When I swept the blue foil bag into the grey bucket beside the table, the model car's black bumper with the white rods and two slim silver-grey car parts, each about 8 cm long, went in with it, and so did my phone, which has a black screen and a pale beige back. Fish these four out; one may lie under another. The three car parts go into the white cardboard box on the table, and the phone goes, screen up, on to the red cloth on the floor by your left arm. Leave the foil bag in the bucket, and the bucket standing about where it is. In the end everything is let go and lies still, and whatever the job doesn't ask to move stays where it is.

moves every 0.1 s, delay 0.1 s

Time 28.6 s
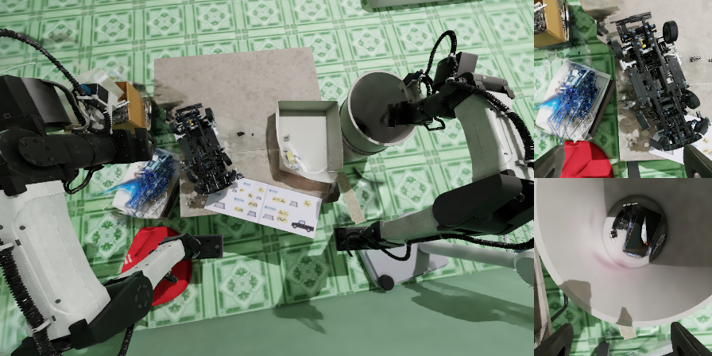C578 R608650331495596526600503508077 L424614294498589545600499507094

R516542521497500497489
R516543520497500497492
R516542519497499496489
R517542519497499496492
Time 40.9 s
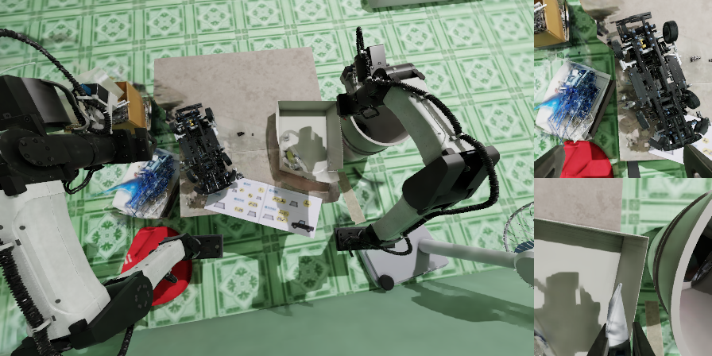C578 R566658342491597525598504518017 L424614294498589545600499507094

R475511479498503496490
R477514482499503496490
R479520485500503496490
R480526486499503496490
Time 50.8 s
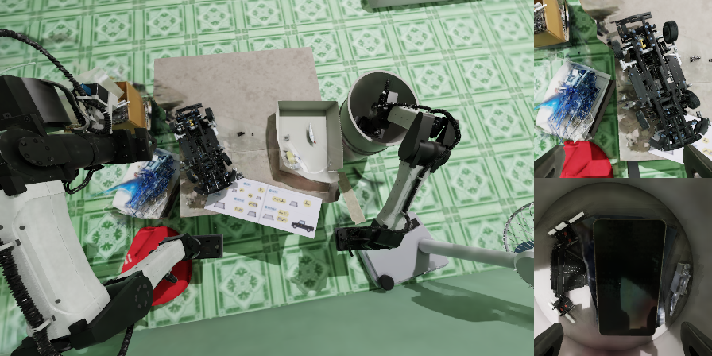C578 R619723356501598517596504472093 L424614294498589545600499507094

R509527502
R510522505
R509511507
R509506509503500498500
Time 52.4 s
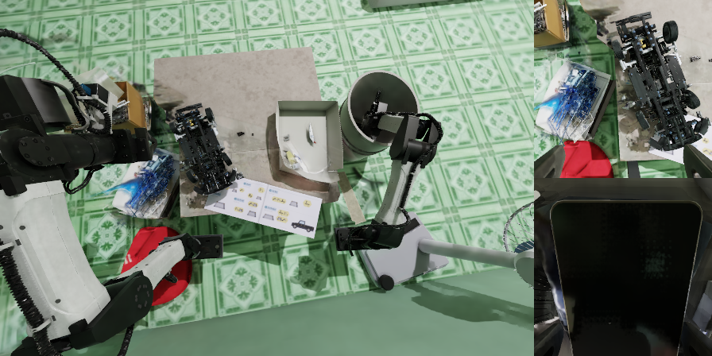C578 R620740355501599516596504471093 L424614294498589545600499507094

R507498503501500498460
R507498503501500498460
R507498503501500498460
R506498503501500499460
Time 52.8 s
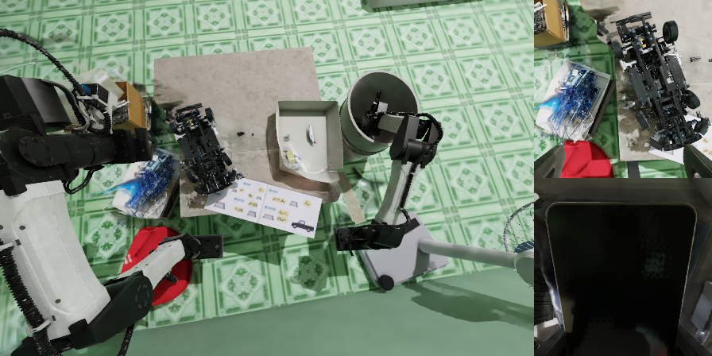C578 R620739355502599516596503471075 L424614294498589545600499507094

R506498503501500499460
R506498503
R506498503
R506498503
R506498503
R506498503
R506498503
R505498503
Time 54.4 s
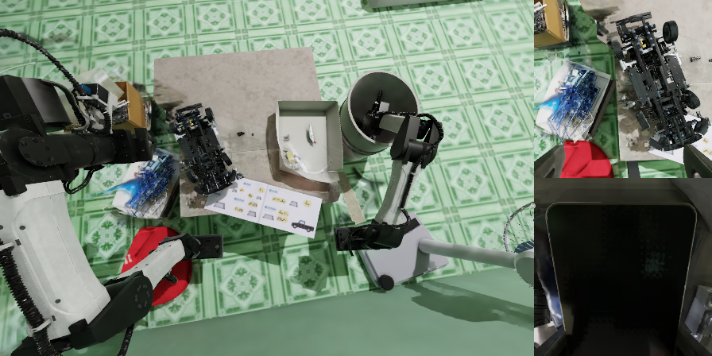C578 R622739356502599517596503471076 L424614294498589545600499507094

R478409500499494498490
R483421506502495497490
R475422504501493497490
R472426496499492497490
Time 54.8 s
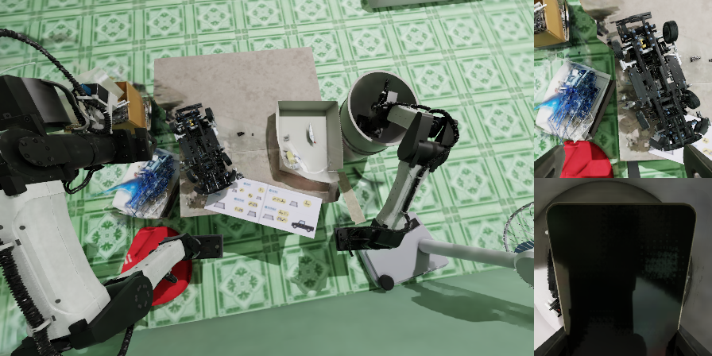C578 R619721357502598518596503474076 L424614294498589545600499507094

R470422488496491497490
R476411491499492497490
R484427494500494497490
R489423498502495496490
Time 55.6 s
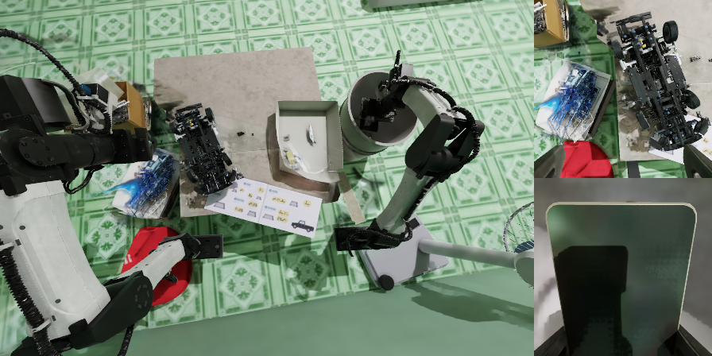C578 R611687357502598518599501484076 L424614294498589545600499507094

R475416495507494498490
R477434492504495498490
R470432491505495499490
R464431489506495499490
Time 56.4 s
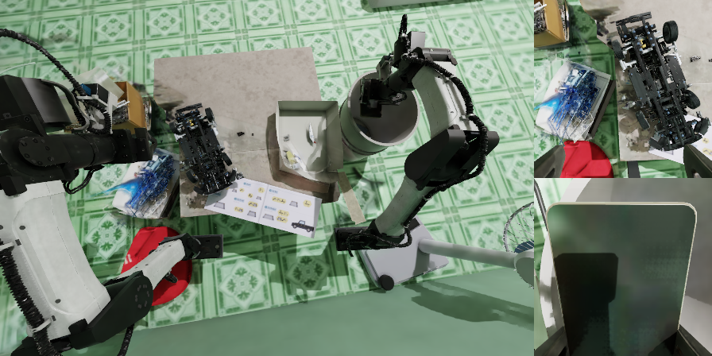C578 R596660356500597524600501495076 L424614294498589545600499507094

R456454482503499500490
R455456482504499500490
R454458482504499501490
R454461480504499501490
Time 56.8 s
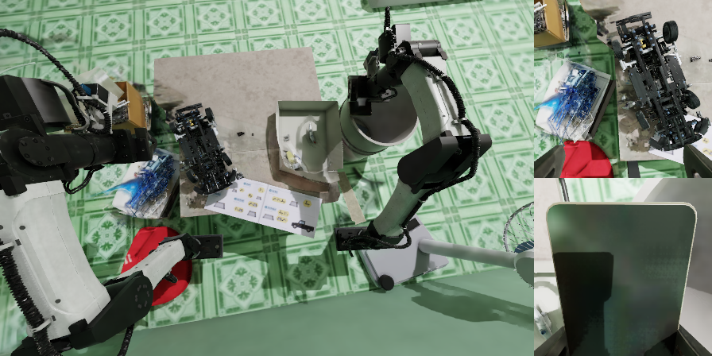C578 R582654354498597523600502500076 L424614294498589545600499507094

R455462480504499501490
R455462480505499501490
R456463480505500501490
R457464479505500501490
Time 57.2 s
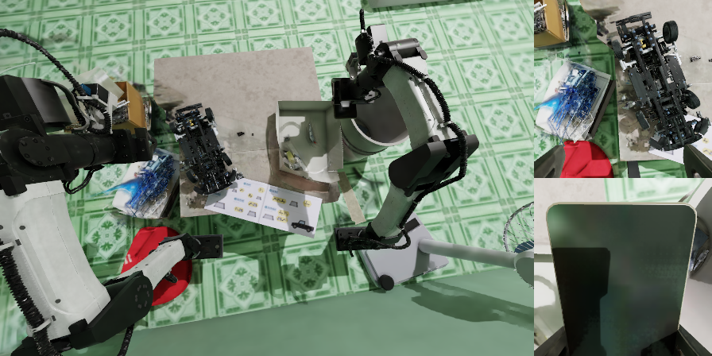C578 R567652349496598521600503505076 L424614294498589545600499507094

R457465479505500501490
R458467478505500501490
R458470477505500501490
R459473477505500501490
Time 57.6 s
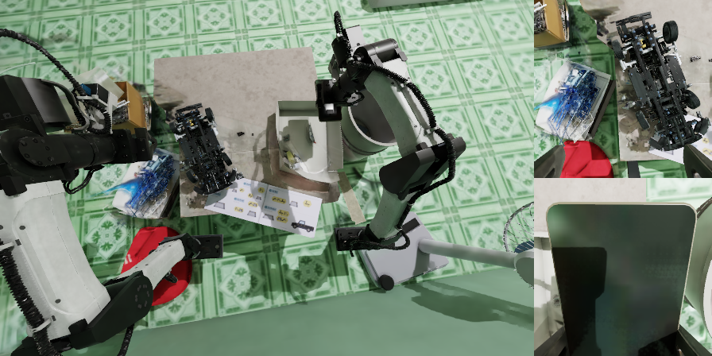C578 R553650345494598521600505509076 L424614294498589545600499507094

R459474477505500502490
R459475477505500502490
R460476477505500502490
R460478477504500502490
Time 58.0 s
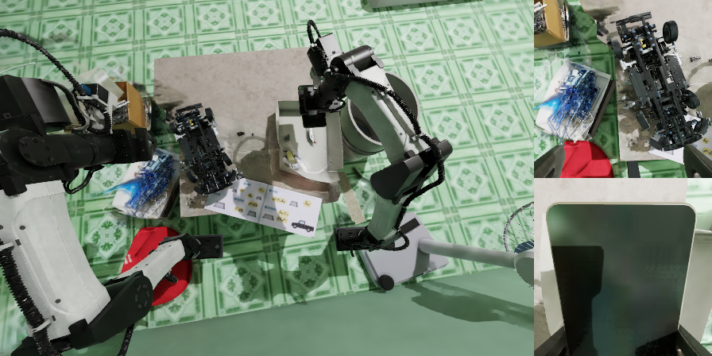C578 R539649339492597521599506512076 L424614294498589545600499507094

R460481477504500502490
R460485477504500502490
R461492476503500501490
R460496477502500500490
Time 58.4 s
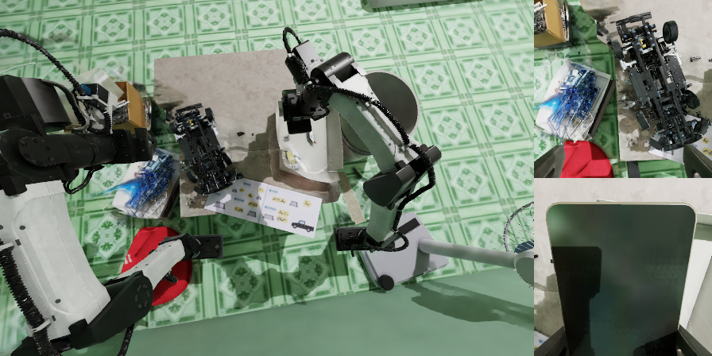C578 R526647332488597522598508516076 L424614294498589545600499507094

R460499478502500500490
R461503478502500500490
R465507476501500499490
R465509476502500499490
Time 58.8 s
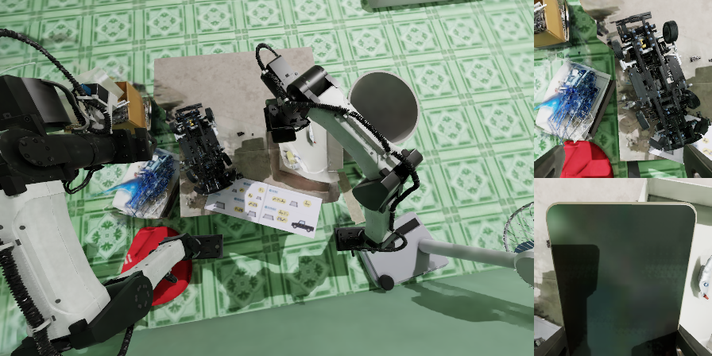C578 R513649325487597521598509520076 L424614294498589545600499507094

R467515477501500498490
R469519478501501498490
R473525479501501497490
R478529480500501496490
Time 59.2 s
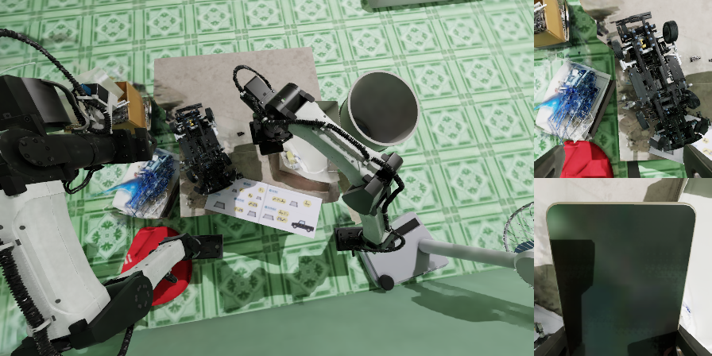C578 R503655317488598518597507523076 L424614294498589545600499507094

R483535480500501494490
R486539481499501494490
R490539484500501495490
R492534489501502496490
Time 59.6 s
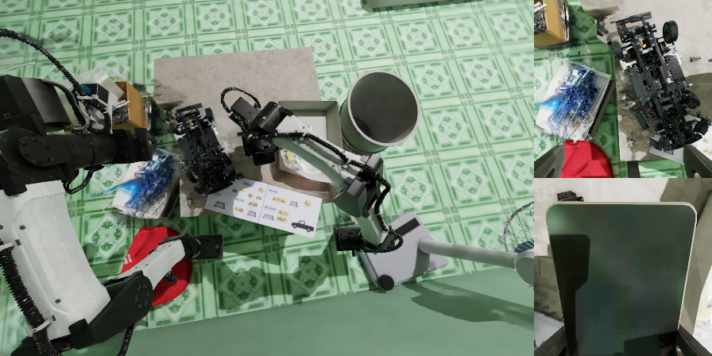C578 R498665312492599515597504524076 L424614294498589545600499507094

R494527493502502497490
R494515496503502499490
R496513496503501499490
R498512495503501499490
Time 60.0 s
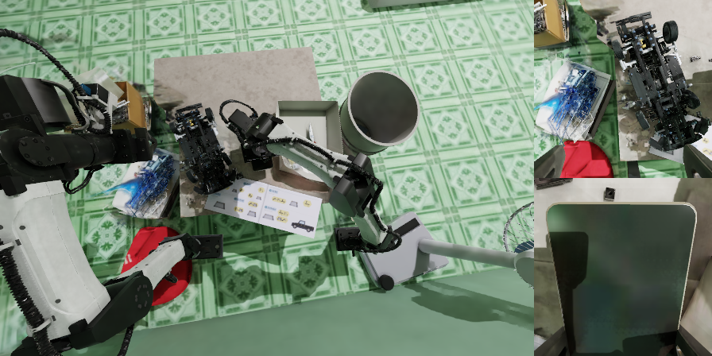C578 R497675310495599513597502523076 L424614294498589545600499507094

R499513495503501498490
R499512494502501498490
R498509495503501498490
R498510494503500498490
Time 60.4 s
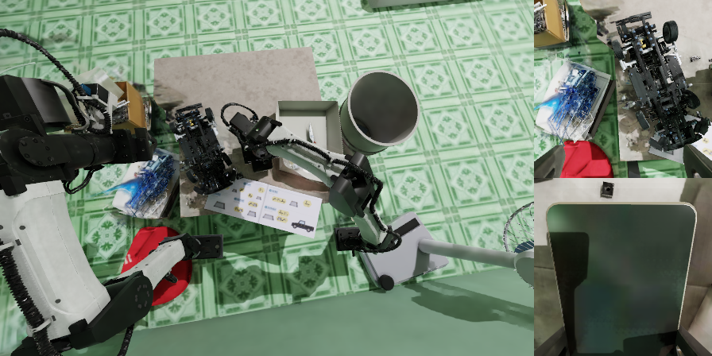C578 R497679310495599513597502523076 L424614294498589545600499507094

R499511494502500498490
R500511493502500498490
R499508494502500498490
R500505494502501498490
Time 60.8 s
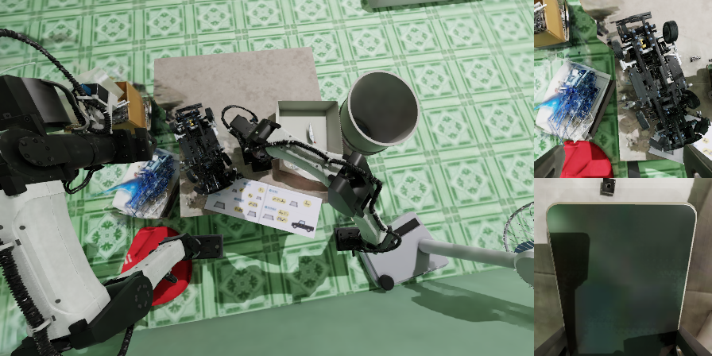C578 R496682309495599513597502523076 L424614294498589545600499507094

R499502494502500498490
R500501494502500498490
R500501494502500497490
R501501493502500497490
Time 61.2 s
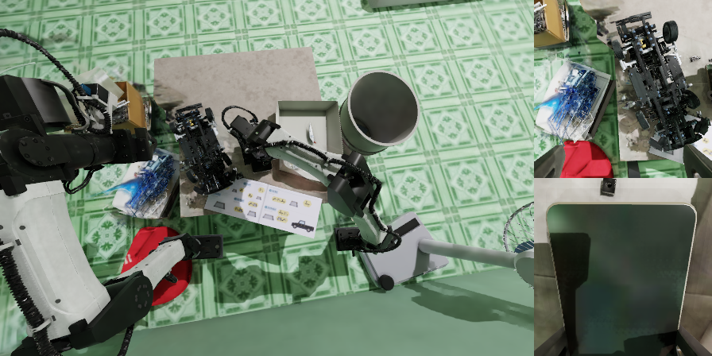C578 R496682310494599514597503523076 L424614294498589545600499507094

R501501493502500497490
R501501493502500497490
R501501493502501497490
R501501493502501497490
R501500494
R502500496
R503500497
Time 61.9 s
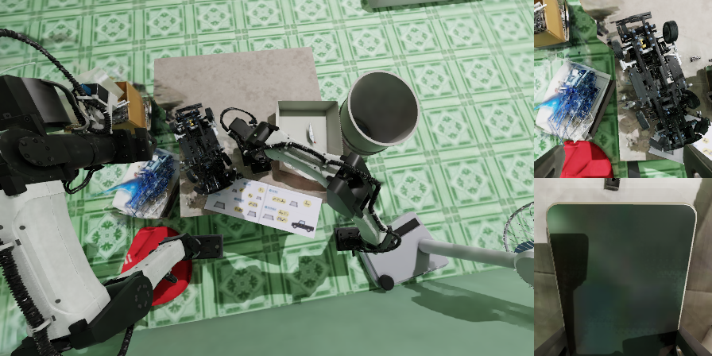C578 R496682309495599515597501523076 L424614294498589545600499507094

R502499497
R501499497
R501499497
R500499497
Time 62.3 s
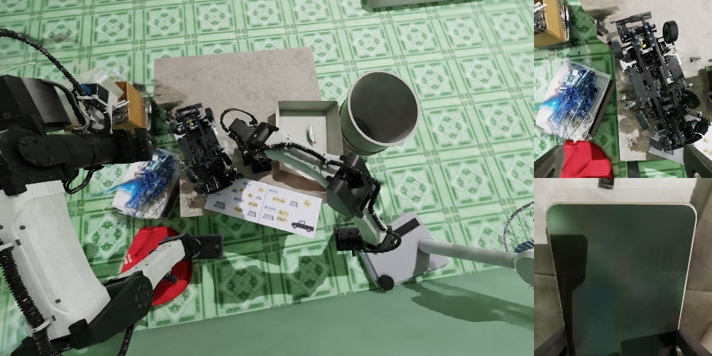C578 R496683309496599515597500522076 L424614294498589545600499507094

R501498498
R501498498
R501498498
R501499498
R501498498
R500498499
R500497499
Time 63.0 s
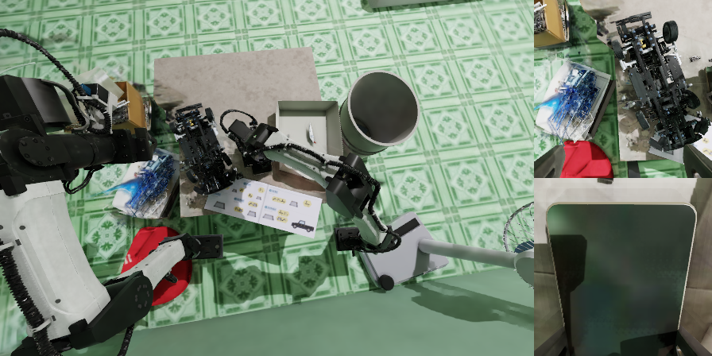C578 R496683308497599515597500522076 L424614294498589545600499507094

R500497499
R500503499
R500508499
R500507499500500500514
R499504500500500501512
R498502501501500501511
R499502500
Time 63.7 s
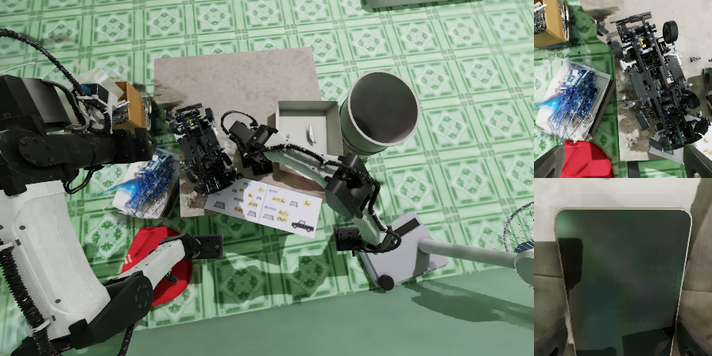C578 R496685308497599515597500522086 L424614294498589545600499507094

R501502499
R501502498
R501493498
R501484498
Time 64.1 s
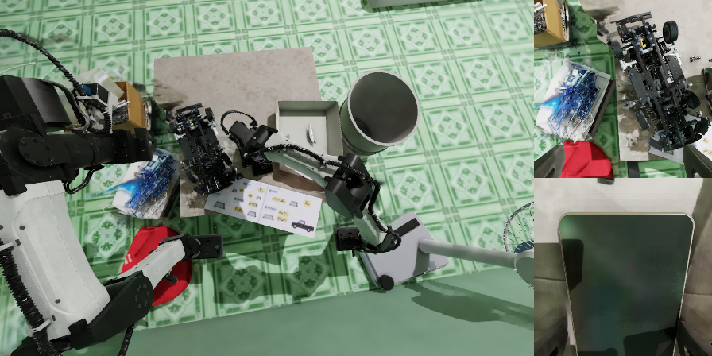C578 R496685309496599516597500522086 L424614294498589545600499507094

R501471499
R500459500
R503451503502500501500
R507449504502500502500
R511446505503501502500
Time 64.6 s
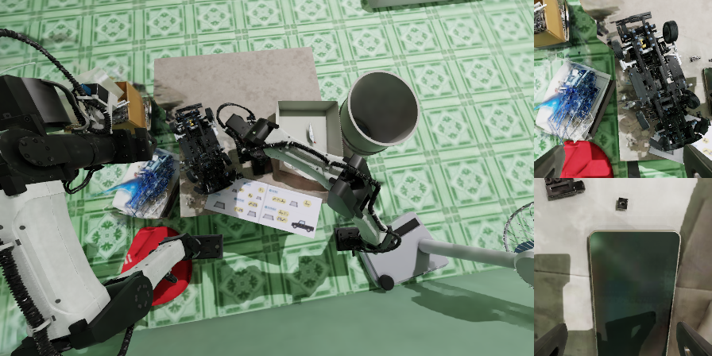C578 R494677310494598518597502522086 L424614294498589545600499507094

R510448505503501503500
R514444511505501504500
R522443516505502504500
R526447518505502503500
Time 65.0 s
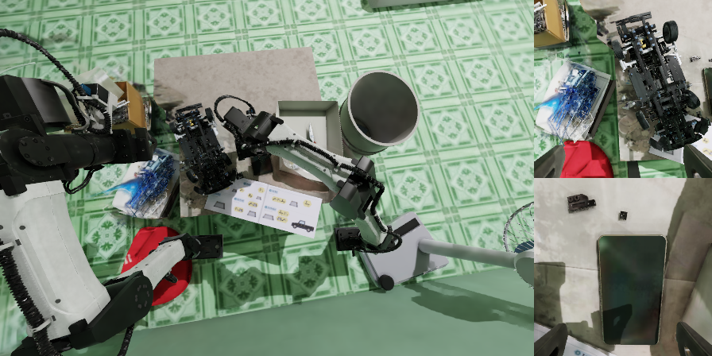C578 R494667312492598520598504522086 L424614294498589545600499507094

R533450521505503502500 L508505503498500499500
R538454520504503500500 L515509507495500498500
R543460520503502499495 L526516511492499497500
R547463520502502499495 L532521513489497497500
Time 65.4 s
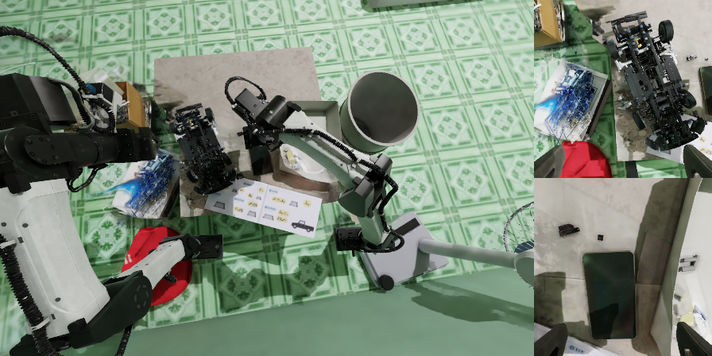C578 R500659317492597524598504518086 L426614294499590544600498506094

R549467518501502498493 L534522513488495497500
R551471515500502497495 L532521511488494498500
R551477512499502496493 L531520510489493499500
R551480511499501496495 L531518509490492500500
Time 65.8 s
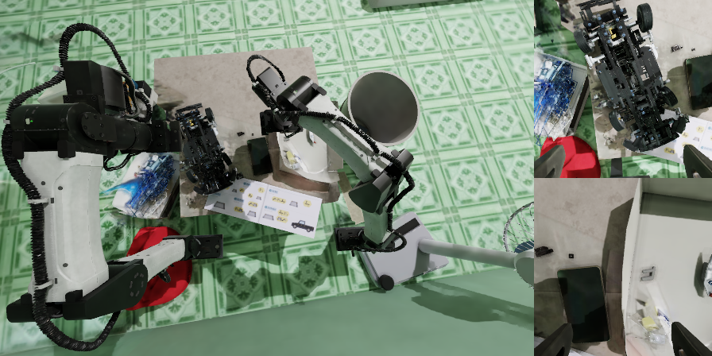C578 R514653327494597525599503512077 L440623300505595532600494504094

R552482510499502495492 L532518508490492500500
R553483509499502496494 L532518509491492501500
R553483509499502496493 L532519508491492502500
R553484508499501496495 L532520507492492502500
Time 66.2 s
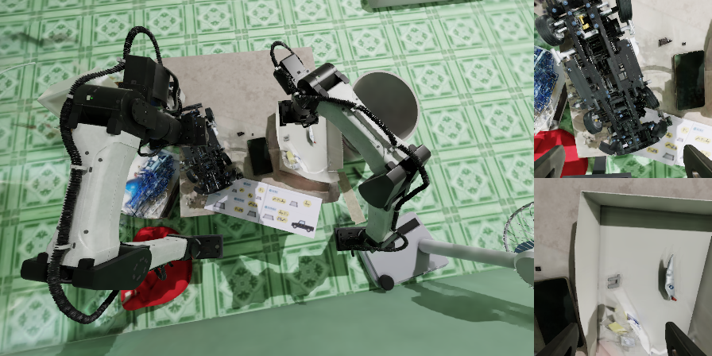C578 R528651332499597524600499507068 L452630304505597522599493507094

R552484508499501496493 L532520507493492502500
R551485506499501496495 L532520507493492502500
R551486505499502496493 L533519508495493503500
R551487505499502496495 L535520509496493503500
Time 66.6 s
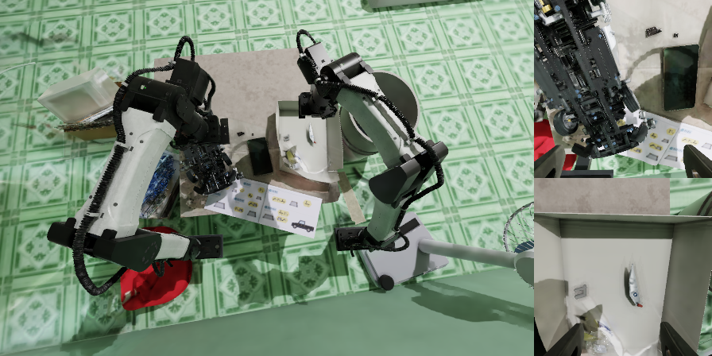C578 R542651338503597523600496502059 L464637306504599512599494511094

R552488504499502496493 L535520508496493503500
R552489504500502496495 L535520508497493503500
R552489503500502496493 L535521508498493503500
R550489504501501496495 L535522507498493503500
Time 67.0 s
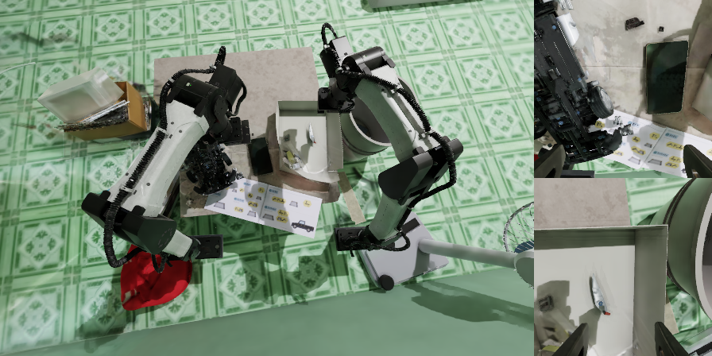C578 R557652342509597521600492497051 L477644307503600506599496514094

R548490506501501497492 L535523507498493503500
R548492506501501497495 L534525507498493503500
R548494507502502497492 L532528505498494503500
R547497507502502497495 L530530505499494503500
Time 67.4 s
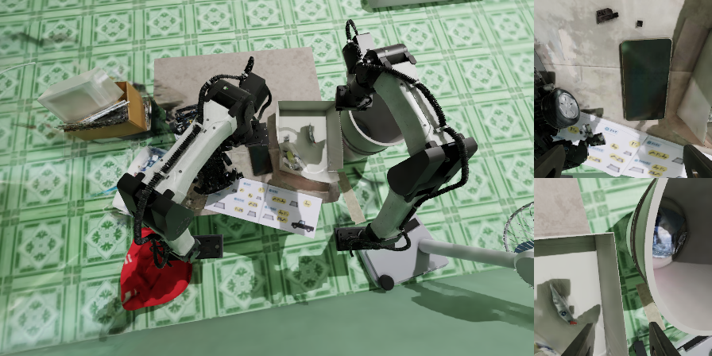C578 R572653344513597518599488493042 L489652308501600503598498518094

R546500508502501497492 L522535504499495502500
R545501509502501497494 L515539505500495502500
R544506509501501496491 L507530504501496502500
R543512509500501496494 L501522500499497503500
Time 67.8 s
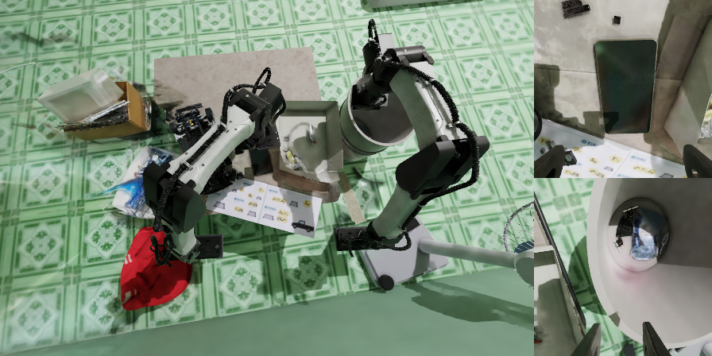C578 R586656347517597517598485489032 L496662310501600502598498521094

R540521508499501496500 L500513499499498503500
R539529508497501496500 L499509498499499503500
R537536507496501497500 L498509497499499503500
R536540507496501497500 L497509496498500504500
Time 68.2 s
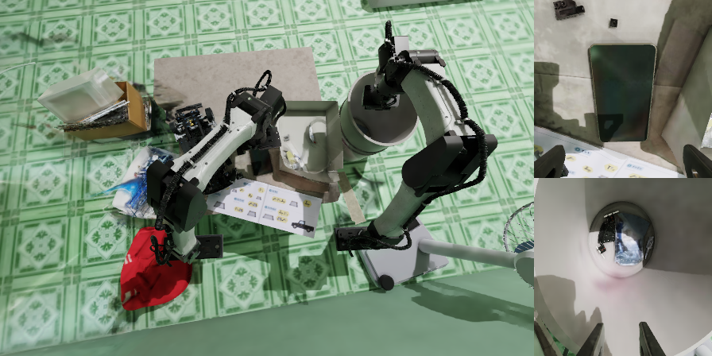C578 R598660349521596516597482485028 L497664311502600504597497522094

R534540506496501497500 L497510495498500504500
R532540506497501497500 L496509495498500504500
R530541506497500497500 L496509495498500504500
R529543504496500497500 L496509495497500504500
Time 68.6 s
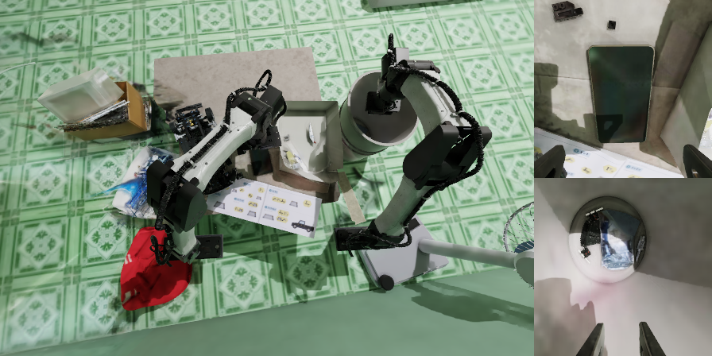C578 R606670350523596512596479483028 L497664311503600504597497523094

R528544503496500497500 L496509494497500504500
R528546502496501497500 L496509494497500504500
R527546500497501497500 L496509494497500504500
R526546500497501497500 L496509494497500504500
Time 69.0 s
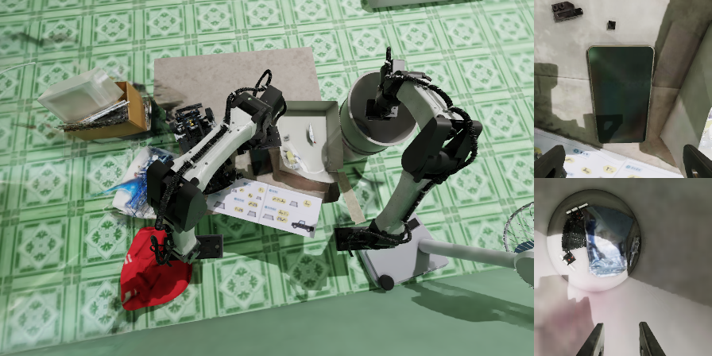C578 R614685351527596508595475482028 L497664311503600504597496523094

R525546499497500497500 L496509494497500504500
R525547499497500497500 L496509494497500504500
R524547497497500498500 L496508495498499504500
R524548495497501498500 L496505496499499503500
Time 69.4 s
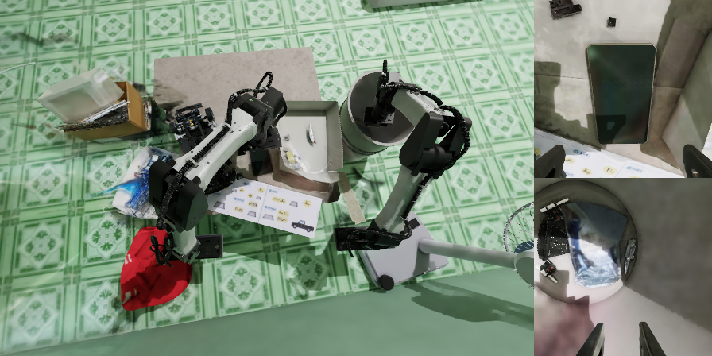C578 R620698351529596505594472482028 L497665311501600503597498522094

R523547495498501498500 L496501498
R523548494498501497500 L497499499
R521545495498500498500 L498498500
R519540495 L498498500
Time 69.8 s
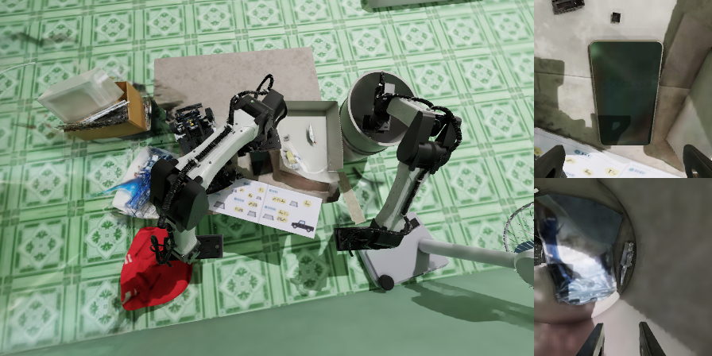C578 R625712350531595503593470480028 L497666310500600502597500523094

R516534496 L498498500
R513523497499499499500 L498498500
R511520497 L498498500
R510519496 L498498500
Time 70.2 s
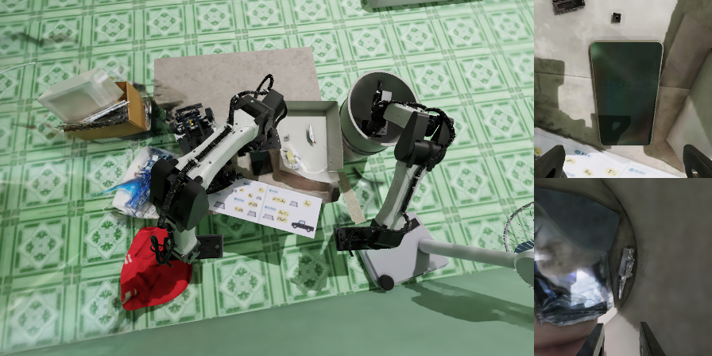C578 R629721350532595503593469481028 L497666310500600502597500523094

R510519496 L499498500
R510518495 L499498499
R510517495
R510515497
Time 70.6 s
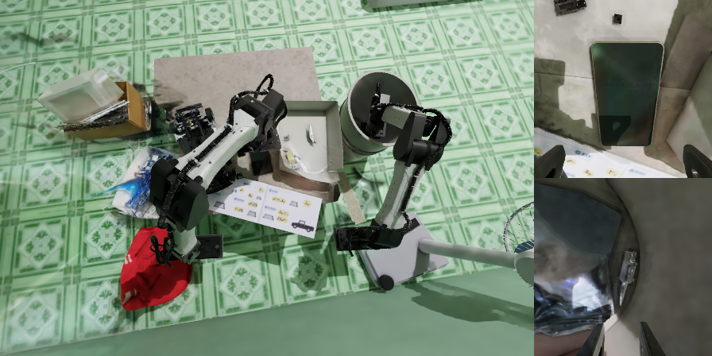C578 R629724350532595503593469481028 L497666310499600502597500523094

R509514497 L499498499
R509514497
R509511498
R509508499
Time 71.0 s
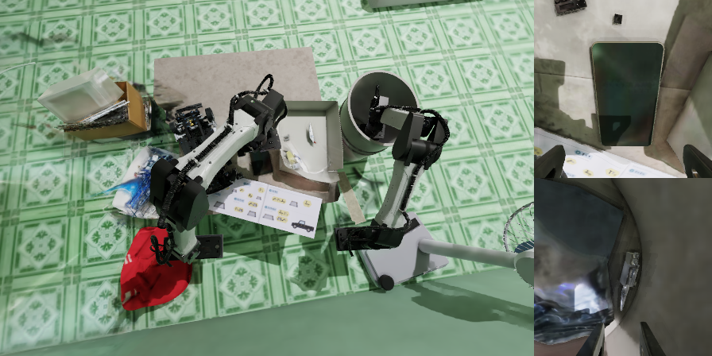C578 R630727349532595502593469481028 L497666310499600502597500523094

R508505499
R507504500
R507504500
R507504499
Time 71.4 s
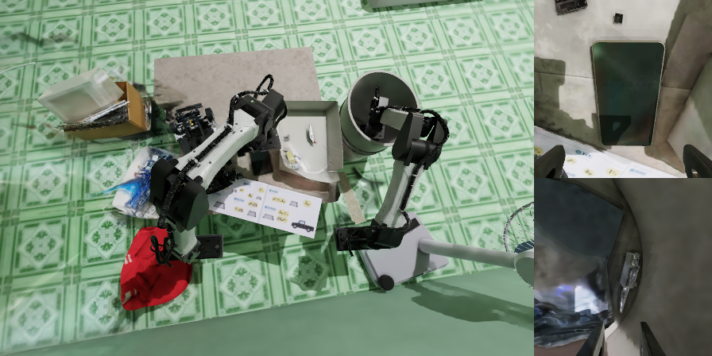C578 R630728349532595502593469481028 L496666310499600502597500523094

R507504500
R507504499
R507504499
R507504499
R507504499
R507504499
R507504500
R505502500
hold
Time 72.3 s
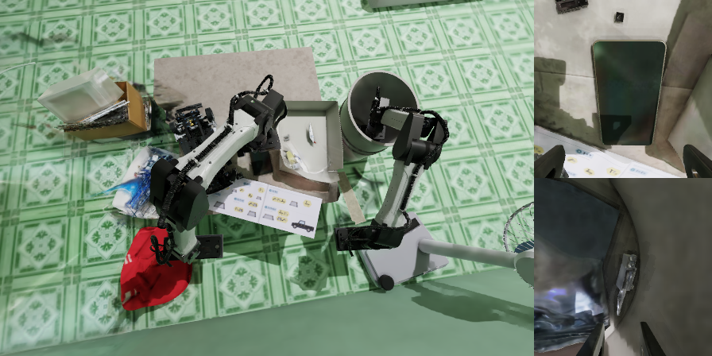C578 R632729348532595502593469481028 L496666310499600502597501523094

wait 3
R502502501 L501504501
R504504502499500500500 L502509502
R508510502499499501500 L503519502
R511515500498498502500 L504528504
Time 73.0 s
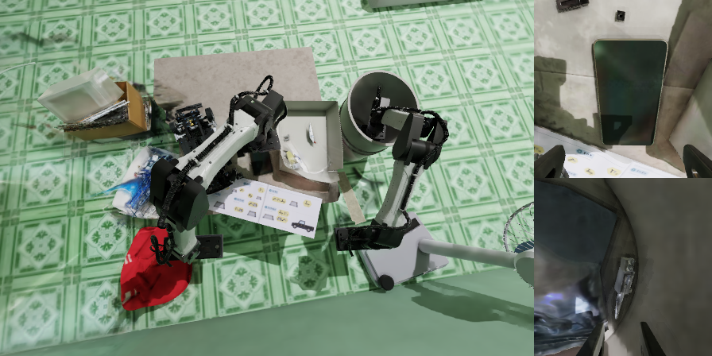C578 R633730350532595502593469482028 L496667309498600501597501523094

R509512497498499502500 L505524506
R506513498498499502500 L507526508
R502512500499498502500 L508527508
R501512502499498502500 L506531506
